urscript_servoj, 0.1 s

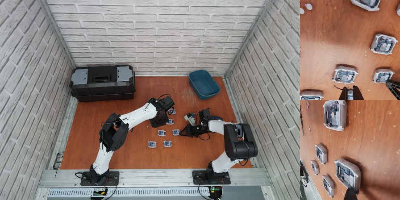R joints 3 93 37 -22 -48 7, 249 -163 22, 8 75 -66, 6 -66 -75, 0. L joints -48 119 97 -59 3 -64, 286 -35 76, 7 -16 -99, 25 -95 17, 6. Camera -148 50 987, 56 -2 -83, -1 -100 1
servoj([0.0610, 1.6268, 0.6449, -0.3899, -0.8309, 0.1156]) # right
rq_move(255) # right
servoj([-0.8462, 2.0716, 1.7009, -1.0284, 0.0460, -1.1118]) # left
rq_move(239) # left

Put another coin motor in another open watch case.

servoj([0.0590, 1.6524, 0.6451, -0.4049, -0.8039, 0.1194]) # right
rq_move(254) # right
servoj([-0.9156, 2.1776, 1.8041, -0.9780, 0.0957, -1.1189]) # left
rq_move(249) # left
